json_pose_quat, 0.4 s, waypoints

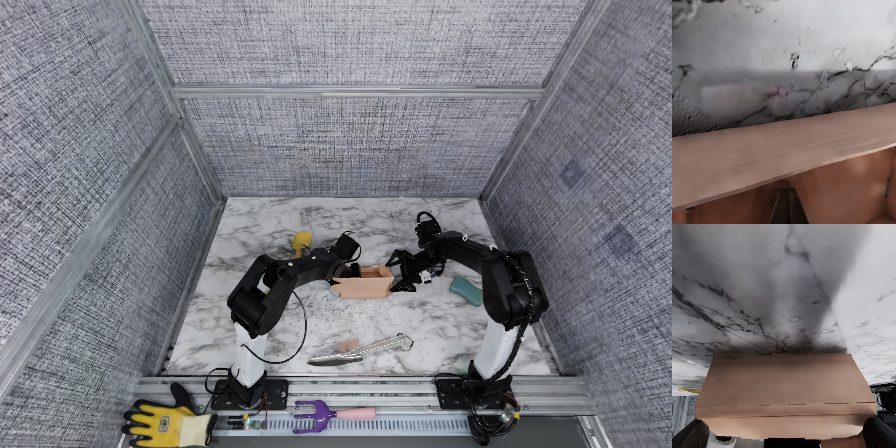R 328 -112 55, -5 68 -73, -100 -3 3, 91. L 330 10 17, 20 -41 -89, 0 -91 42, 0. Camera -124 72 881, 64 0 -77, 0 -100 0
{"right": {"position": [0.328, -0.112, 0.055], "rotation": [0.243, -0.665, 0.652, 0.273], "gripper": 0.091}, "left": {"position": [0.330, 0.010, 0.017], "rotation": [0.212, 0.972, 0.020, 0.096], "gripper": 0.000}}

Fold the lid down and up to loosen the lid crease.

{"right": {"position": [0.329, -0.112, 0.059], "rotation": [0.243, -0.666, 0.653, 0.268], "gripper": 0.087}, "left": {"rotation": [0.212, 0.972, 0.020, 0.097]}}
